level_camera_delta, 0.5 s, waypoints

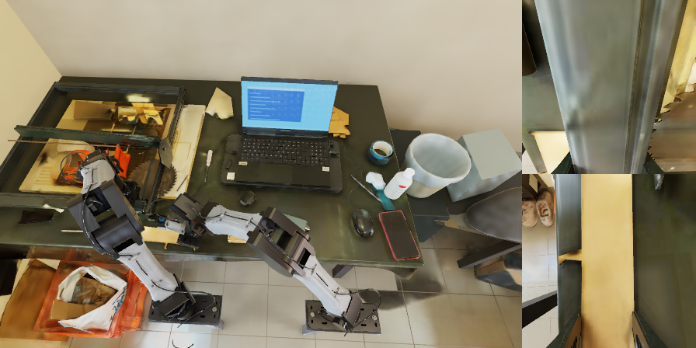R -259 898 313, -50 86 2, 11 4 99, 47. L -441 858 405, 0 100 -1, 5 1 100, 43. Camera 913, 0 85 53, 100 0 0

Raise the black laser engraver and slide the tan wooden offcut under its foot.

R474498506504502505455 L499487501499499500457
